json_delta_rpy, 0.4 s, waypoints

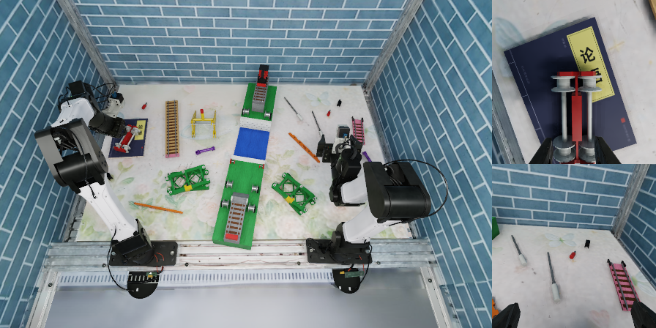R 367 -332 125, 97 -15 -17, -13 -98 13, 92. L 422 450 88, 36 -8 -93, -27 -96 -2, 37. Camera -171 13 890, 49 -3 -87, -1 -100 2

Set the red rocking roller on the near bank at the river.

{"left": {"position": {"x": -1.0, "y": -1.5, "z": -1.6}, "rotation": {"roll": -0.4, "pitch": 0.4, "yaw": -0.2}, "grip": 0.39}}
